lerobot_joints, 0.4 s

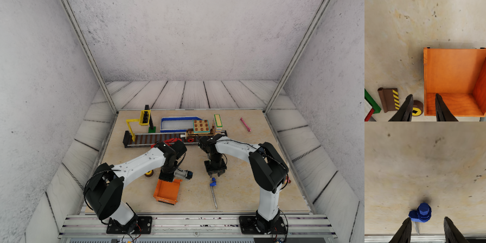R joints 38 111 76 -68 -5 29, 223 -111 42, -23 -7 -97, 14 -99 4, 41. L joints -42 89 63 -63 0 60, 195 125 91, 1 -1 -100, -98 21 -1, 30. Camera -125 54 880, 66 1 -75, 0 -100 -1
{"right_j1.pos": 38.4, "right_j2.pos": 110.9, "right_j3.pos": 75.5, "right_j4.pos": -67.6, "right_j5.pos": -5.1, "right_j6.pos": 29.3, "right_grip.pos": 44, "left_j1.pos": -42.1, "left_j2.pos": 89.0, "left_j3.pos": 63.0, "left_j4.pos": -63.3, "left_j5.pos": 0.1, "left_j6.pos": 60.0, "left_grip.pos": 32}

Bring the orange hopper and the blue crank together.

{"right_j1.pos": 38.7, "right_j2.pos": 112.1, "right_j3.pos": 73.3, "right_j4.pos": -63.4, "right_j5.pos": -5.5, "right_j6.pos": 29.6, "right_grip.pos": 43, "left_j1.pos": -42.2, "left_j2.pos": 91.0, "left_j3.pos": 59.7, "left_j4.pos": -58.9, "left_j5.pos": 0.1, "left_j6.pos": 59.9, "left_grip.pos": 32}
